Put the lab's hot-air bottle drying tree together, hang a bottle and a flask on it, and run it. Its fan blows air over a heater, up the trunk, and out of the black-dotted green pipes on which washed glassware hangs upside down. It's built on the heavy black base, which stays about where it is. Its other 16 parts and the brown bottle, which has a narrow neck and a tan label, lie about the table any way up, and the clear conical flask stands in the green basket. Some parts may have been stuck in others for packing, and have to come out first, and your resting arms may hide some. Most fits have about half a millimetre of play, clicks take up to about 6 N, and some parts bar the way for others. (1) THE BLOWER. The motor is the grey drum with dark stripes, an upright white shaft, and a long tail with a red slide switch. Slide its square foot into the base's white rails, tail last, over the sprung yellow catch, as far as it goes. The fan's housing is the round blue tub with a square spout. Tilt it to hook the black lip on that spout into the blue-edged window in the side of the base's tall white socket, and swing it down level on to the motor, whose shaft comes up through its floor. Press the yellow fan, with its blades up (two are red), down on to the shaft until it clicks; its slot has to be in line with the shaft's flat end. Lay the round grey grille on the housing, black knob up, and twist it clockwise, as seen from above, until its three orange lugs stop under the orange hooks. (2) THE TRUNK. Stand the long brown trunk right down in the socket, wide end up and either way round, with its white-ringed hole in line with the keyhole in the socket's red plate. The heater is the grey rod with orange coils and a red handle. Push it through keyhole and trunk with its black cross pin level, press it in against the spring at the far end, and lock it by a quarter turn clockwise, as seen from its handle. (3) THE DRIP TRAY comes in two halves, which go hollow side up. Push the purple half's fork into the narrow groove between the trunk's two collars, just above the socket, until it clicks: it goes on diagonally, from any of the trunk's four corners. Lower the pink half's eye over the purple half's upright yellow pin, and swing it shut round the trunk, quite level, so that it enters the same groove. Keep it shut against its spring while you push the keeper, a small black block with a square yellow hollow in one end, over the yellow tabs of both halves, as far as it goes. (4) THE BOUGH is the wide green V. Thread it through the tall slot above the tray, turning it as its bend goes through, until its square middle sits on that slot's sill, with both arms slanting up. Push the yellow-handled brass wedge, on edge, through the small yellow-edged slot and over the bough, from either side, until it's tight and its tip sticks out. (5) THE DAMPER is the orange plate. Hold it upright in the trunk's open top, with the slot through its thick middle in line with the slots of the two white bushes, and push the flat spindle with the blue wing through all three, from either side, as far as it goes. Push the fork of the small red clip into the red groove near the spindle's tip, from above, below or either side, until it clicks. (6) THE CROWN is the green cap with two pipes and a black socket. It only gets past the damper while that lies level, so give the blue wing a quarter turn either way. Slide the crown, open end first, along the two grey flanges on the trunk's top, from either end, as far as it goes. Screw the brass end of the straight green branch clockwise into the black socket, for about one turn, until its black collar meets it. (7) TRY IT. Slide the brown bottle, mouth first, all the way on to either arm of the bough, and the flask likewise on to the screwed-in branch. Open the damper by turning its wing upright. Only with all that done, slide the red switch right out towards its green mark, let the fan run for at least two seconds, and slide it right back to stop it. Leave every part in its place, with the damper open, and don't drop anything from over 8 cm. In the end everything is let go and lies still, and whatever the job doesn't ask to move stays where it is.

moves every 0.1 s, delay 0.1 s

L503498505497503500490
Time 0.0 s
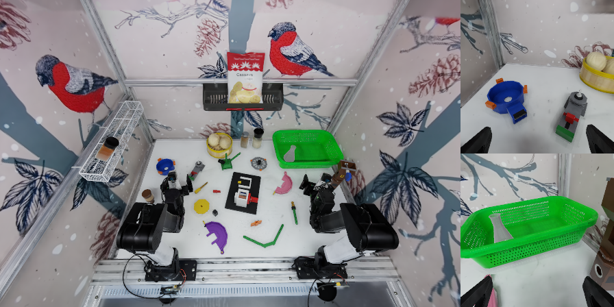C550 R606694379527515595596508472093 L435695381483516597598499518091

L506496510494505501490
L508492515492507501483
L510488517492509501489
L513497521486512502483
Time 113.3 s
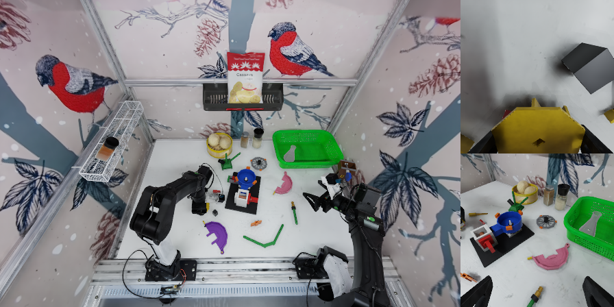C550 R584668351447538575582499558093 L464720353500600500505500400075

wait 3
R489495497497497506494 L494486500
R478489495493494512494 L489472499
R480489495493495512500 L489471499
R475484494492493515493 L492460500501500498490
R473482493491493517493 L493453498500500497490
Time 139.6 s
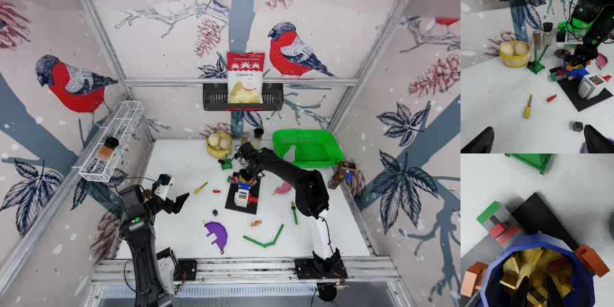C550 R521708389485596522579499561030 L448669350553538576582499443088

R499497498
R499495497
R499495497
R500488496
R501481494
R504466491
R506452489
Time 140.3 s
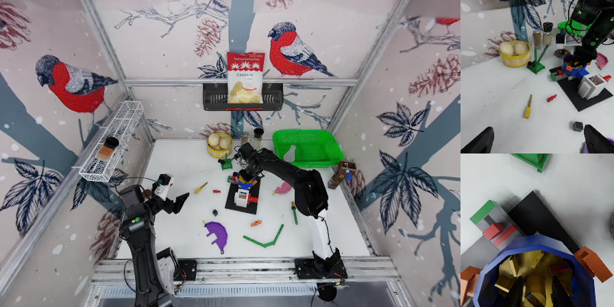C550 R522709388486597520579499561030 L448669350553538576582499443088

R504451492501499503500
R502456494503499504500
R500467496502499504500
R499476496502499503500
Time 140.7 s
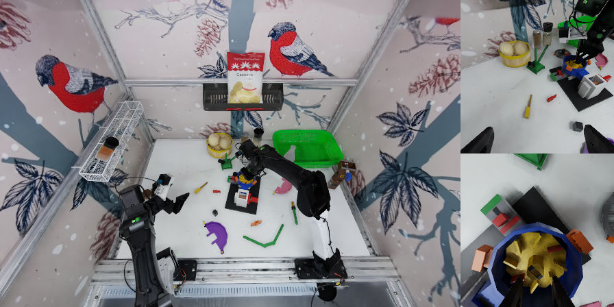C550 R523702387486597520579499561030 L448669350553538576582499443088

R499479497501499503500
R497478498502499504500
R497479500503499504500
R497482500503499503500
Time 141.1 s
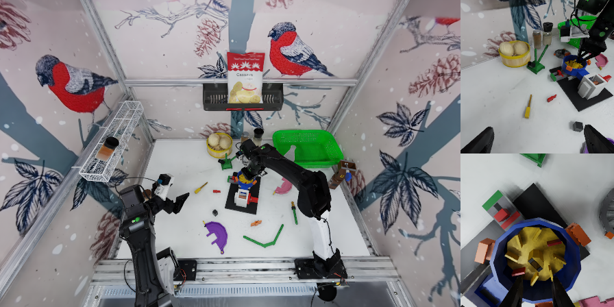C550 R524700386486597520579499561030 L448669350553538576582499443088

R497489500
R498498500
R500504499
R500505499
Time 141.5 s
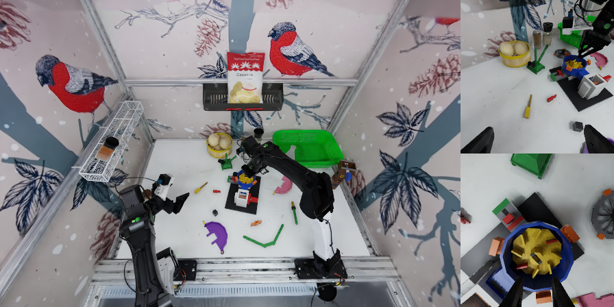C550 R523696387484596523579499561030 L448669350553538576582499443088

R500505499
R500505499
R501505500
R501505500
R501504500
R500504499
R500504499
R511497507501507500500
R523490515502514500500
R523489515502515500500
R530482520504519501505
R531474522506522501505
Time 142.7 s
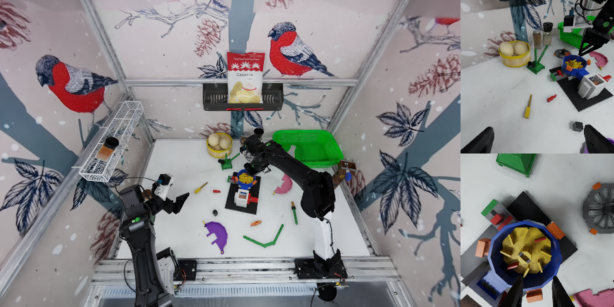C550 R530696390487596523586499551033 L448669350553538576582499443088

R525473519507519501500
R528467523509522501500
R531466524509524501500
R524469519508519501500
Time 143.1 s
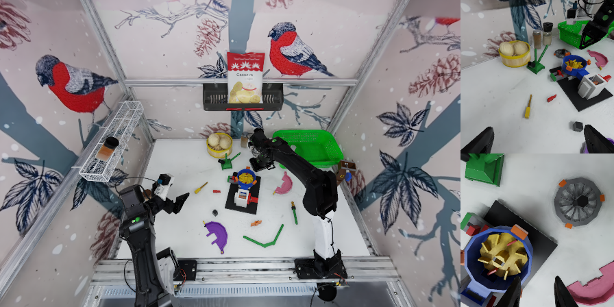C550 R536692395491595529593498536034 L448669350553538576582499443088

R524475522508521501505
R523483522508524500505
R520495526508527501500
R515507529508529500500
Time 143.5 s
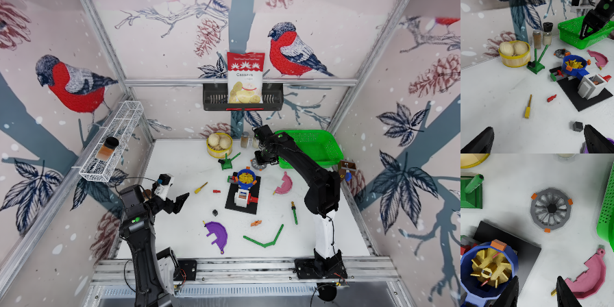C550 R543686402497593537599497515039 L448669350553538576582499443088

R509524532508530500500
R502535534508531500500
R500527528508524500500
R499523527509523501500
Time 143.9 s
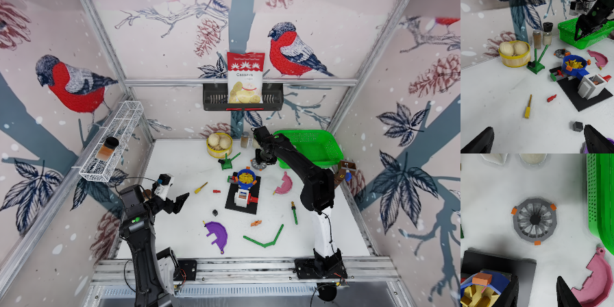C550 R545698408508592538599496490039 L448669350553538576582499443088

R496517526510521501500
R494516526510520501500
R495513521508516500500
R497513517507514500500
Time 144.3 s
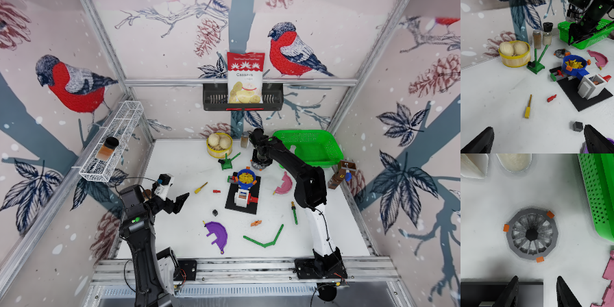C550 R543704413513591541597497475039 L448669350553538576582499443088

R498509515507513499500
R498508515507512499500
R498508514506511499500
R499509512505509499500
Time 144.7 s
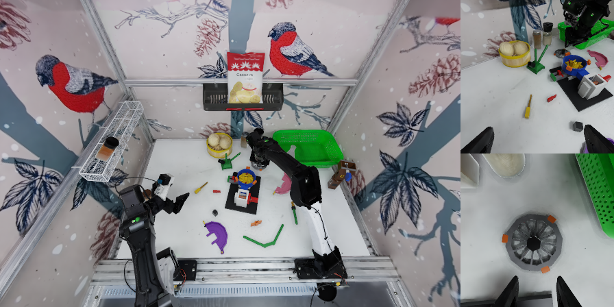C550 R543707415516589542594499467039 L448669350553538576582499443088

R500508511505509499500
R500507510505508499500
R499507511505508499500
R499506510505507498500
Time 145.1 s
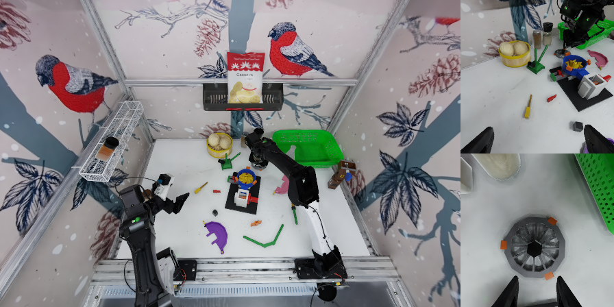C550 R543709417517589542593499463039 L448669350553538576582499443088

R499504509504506498500
R500502506503505498500
R501500505503504498500
R502501503503503497500
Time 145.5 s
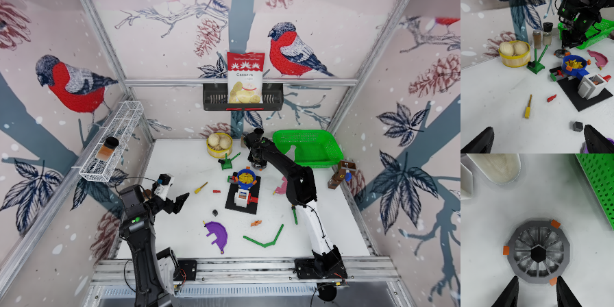C550 R542709418518589543592501461039 L448669350553538576582499443088

R502502502502503497500
R501502502502502498500
R501503502
R501501502
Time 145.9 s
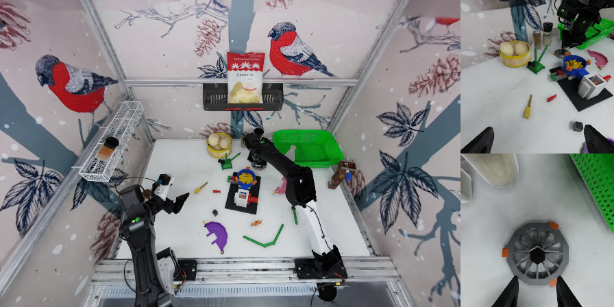C550 R542710418521587544591499459039 L448669350553538576582499443088

hold
hold
hold
hold
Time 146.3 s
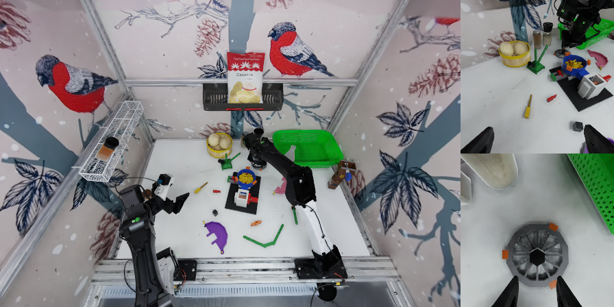C550 R542709419521587545591500458039 L448669350553538576582499443088

hold
R500502499
R500502499
R503511502
R504518505498501499500
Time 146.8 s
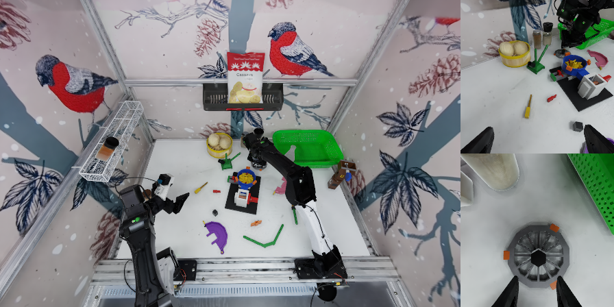C550 R542710419521587545591500458039 L448669350553538576582499443088

R505521506
R504520506
R505511508
R504503510
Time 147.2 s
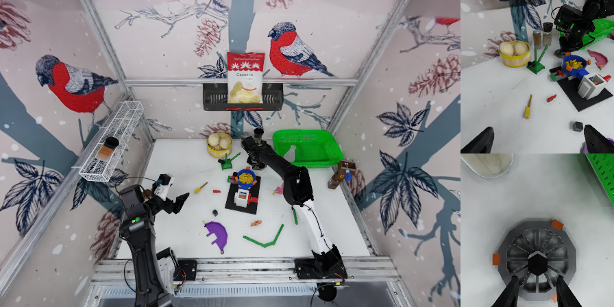C550 R543717420522588543591497458039 L448669350553538576582499443088

R504503509
R503506508
R503507507
R503507507
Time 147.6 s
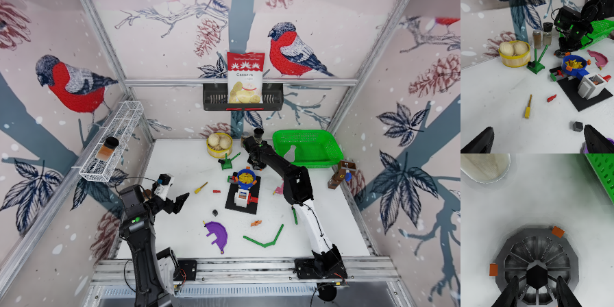C550 R544720421522587543590498457039 L448669350553538576582499443088

R503505507
R502502506
R501501504
R501500503
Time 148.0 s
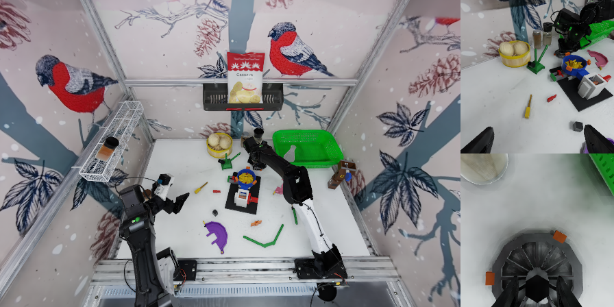C550 R544721423522587544590498457039 L448669350553538576582499443088

R501499502
R501499502
R501499502
R501499502
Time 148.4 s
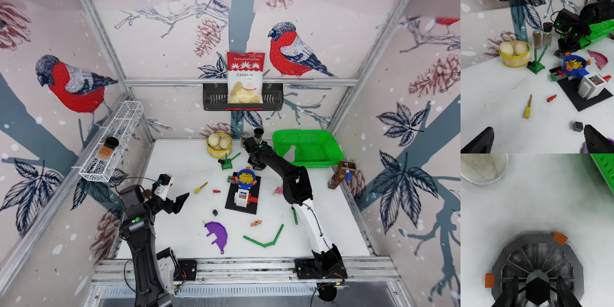C550 R544721423522587544591498458039 L448669350553538576582499443088

hold
hold
R498500499
R498500499
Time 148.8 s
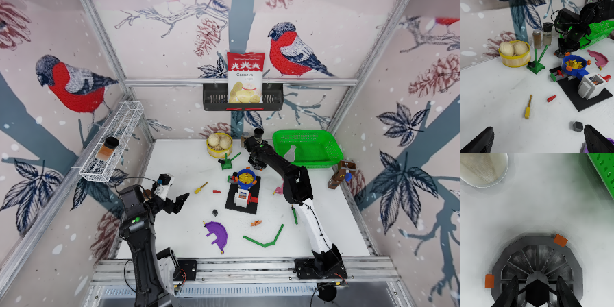C550 R545721423522587544591498458039 L448669350553538576582499443088

hold
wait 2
R501499500
R503499502500501499500
R503500502
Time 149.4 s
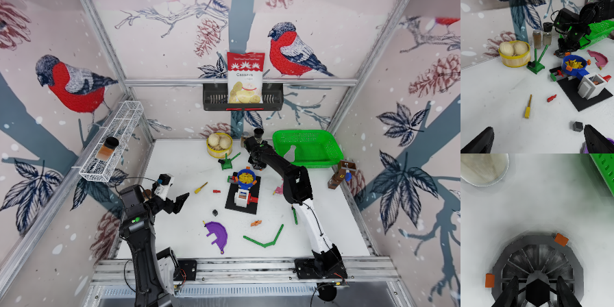C550 R544721424522587543591498458039 L448669350553538576582499443088

R502500502
R503500500499501499462
R503500500499501499462
R503501500500501499482
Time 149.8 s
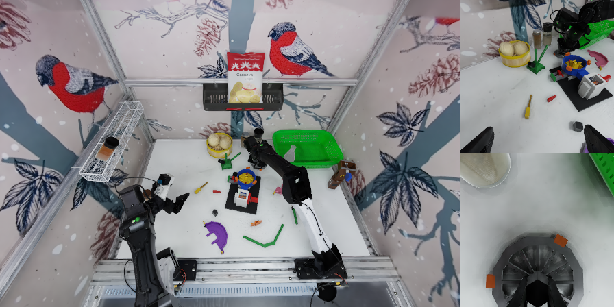C550 R544720424522587544591498458019 L448669350553538576582499443088

R504502498499501499482
R503501499500501500482
R503501499
R503501499
R503501498
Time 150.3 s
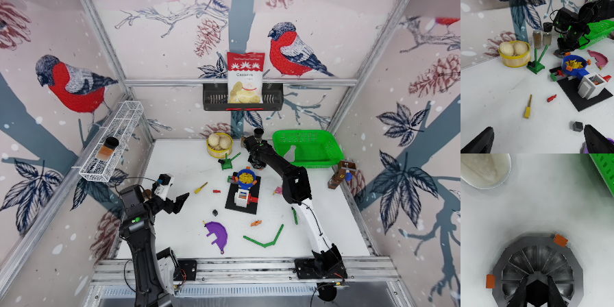C550 R544721424522587543591498458019 L448669350553538576582499443088

R503501498
R503501498
R503501499
R503501499
